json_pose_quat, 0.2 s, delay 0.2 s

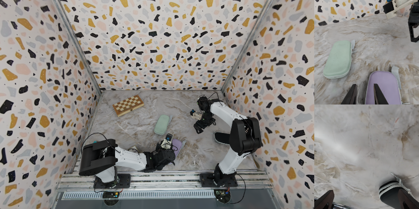R 295 -263 94, -6 -8 -100, 61 -79 3, 93. L 194 -25 120, 84 -39 -37, -42 -91 -1, 24. Camera -145 62 870, 64 -2 -77, -1 -100 1
{"right": {"position": [0.295, -0.263, 0.094], "rotation": [0.027, 0.945, 0.323, -0.040], "gripper": 0.093}, "left": {"position": [0.194, -0.025, 0.120], "rotation": [0.119, 0.807, -0.180, 0.550], "gripper": 0.024}}

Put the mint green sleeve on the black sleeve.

{"right": {"position": [0.316, -0.183, 0.108], "rotation": [-0.001, 0.982, 0.189, -0.005], "gripper": 0.094}, "left": {"position": [0.193, -0.025, 0.120], "rotation": [0.119, 0.807, -0.180, 0.549], "gripper": 0.025}}
